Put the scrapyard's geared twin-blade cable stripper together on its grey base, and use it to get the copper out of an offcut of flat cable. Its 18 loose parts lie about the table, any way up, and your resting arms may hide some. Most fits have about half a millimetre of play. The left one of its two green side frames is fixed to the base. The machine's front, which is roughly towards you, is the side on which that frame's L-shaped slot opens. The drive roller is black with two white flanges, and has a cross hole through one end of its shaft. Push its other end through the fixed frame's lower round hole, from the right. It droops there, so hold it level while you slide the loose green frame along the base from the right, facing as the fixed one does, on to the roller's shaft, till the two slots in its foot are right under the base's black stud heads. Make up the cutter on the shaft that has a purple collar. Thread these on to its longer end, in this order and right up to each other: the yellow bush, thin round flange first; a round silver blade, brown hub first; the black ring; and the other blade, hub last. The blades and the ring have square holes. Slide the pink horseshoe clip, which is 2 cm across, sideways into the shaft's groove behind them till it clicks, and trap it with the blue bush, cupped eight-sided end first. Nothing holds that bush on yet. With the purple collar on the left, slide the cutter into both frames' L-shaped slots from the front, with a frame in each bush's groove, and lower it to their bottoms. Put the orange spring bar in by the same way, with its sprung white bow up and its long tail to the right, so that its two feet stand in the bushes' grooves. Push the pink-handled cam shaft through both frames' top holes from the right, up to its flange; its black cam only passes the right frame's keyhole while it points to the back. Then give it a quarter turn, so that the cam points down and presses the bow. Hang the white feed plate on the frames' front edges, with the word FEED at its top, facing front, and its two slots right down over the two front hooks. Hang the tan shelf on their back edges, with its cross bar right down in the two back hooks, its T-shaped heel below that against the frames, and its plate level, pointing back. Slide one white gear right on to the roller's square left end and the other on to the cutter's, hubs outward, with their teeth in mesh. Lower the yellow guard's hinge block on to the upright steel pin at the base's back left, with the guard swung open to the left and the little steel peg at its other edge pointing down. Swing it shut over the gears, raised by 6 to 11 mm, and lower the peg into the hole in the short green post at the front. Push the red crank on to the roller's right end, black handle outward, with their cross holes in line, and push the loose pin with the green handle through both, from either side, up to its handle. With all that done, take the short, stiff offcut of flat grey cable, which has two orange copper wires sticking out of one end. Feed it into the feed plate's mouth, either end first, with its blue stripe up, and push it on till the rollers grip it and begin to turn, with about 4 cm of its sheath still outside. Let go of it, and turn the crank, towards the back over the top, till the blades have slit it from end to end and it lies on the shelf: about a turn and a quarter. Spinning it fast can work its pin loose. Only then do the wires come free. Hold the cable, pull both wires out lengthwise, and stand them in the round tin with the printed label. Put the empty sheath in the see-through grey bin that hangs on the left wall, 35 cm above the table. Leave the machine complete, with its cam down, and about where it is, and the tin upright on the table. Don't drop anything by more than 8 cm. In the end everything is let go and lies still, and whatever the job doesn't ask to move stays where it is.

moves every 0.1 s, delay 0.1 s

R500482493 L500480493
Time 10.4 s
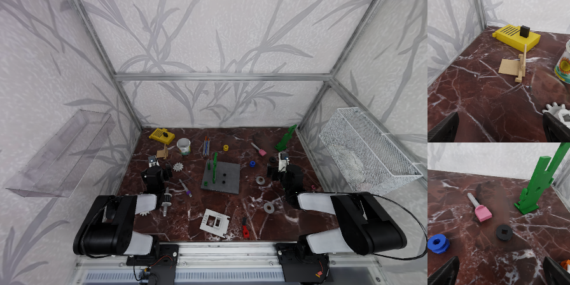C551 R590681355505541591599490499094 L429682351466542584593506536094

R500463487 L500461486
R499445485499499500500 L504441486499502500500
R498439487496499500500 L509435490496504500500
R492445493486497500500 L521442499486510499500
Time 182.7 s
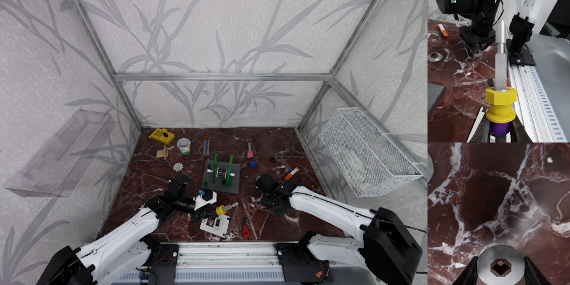C551 R572691303514597518575501434050 L509664288592537489496480402022

R467479504501479517490
R459475503501473521490
R456471501502470523490
R454469499504467524490
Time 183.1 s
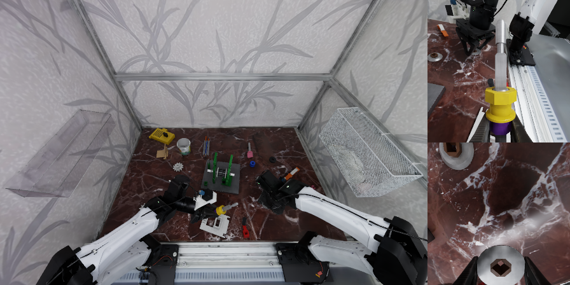C551 R564685305495598520585515450050 L509664288592537489496480402022

R454465497506466524490
R454462496508465524490
R456458496511465524490
R457456495513465524490
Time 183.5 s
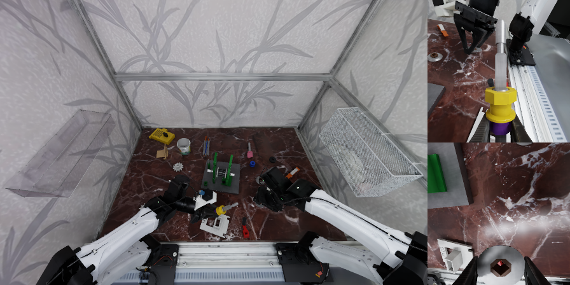C551 R553673303466592520591538482050 L509664288592537489496480402022

R460453493516465523490
R461450492517465523490
R464447490519466523490
R466445488521466523490
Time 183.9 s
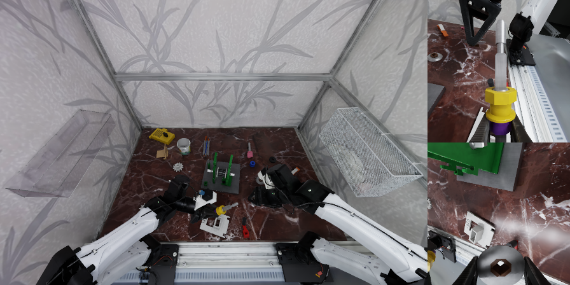C551 R545662301446582518584553510050 L509664288592537489496480402022

R470444485523467523490
R472443484524467523490
R475449484522471521490
R477455485521474519490
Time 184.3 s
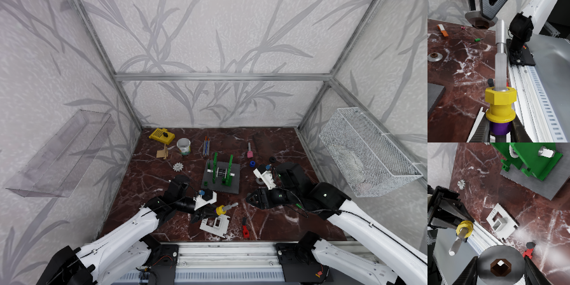C551 R540649296428568514567562541050 L509664288592537489496480402022

R476471489516481515490
R475483492512486512490
R473493495509490509490
R474502497506493507490
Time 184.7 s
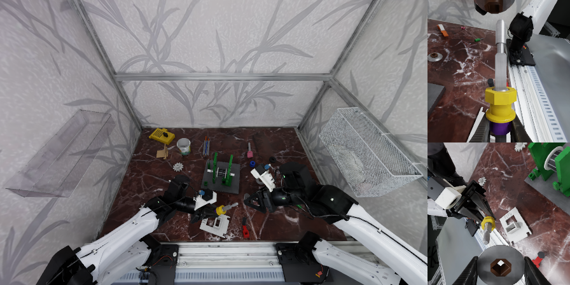C551 R535644293421560511555562556050 L509664288592537489496480402022

R481502500505496506490
R486499504504498505490
R490495505504499505490
R491495504503498505490
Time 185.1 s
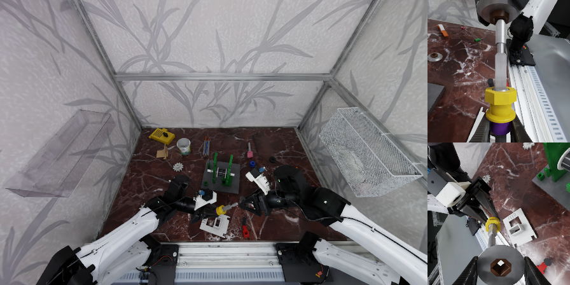C551 R532646292420559510553562558050 L509664288592537489496480402022

R492495503503498505490
R492496502503498505490
R492496502503498504490
R492496502503498504490
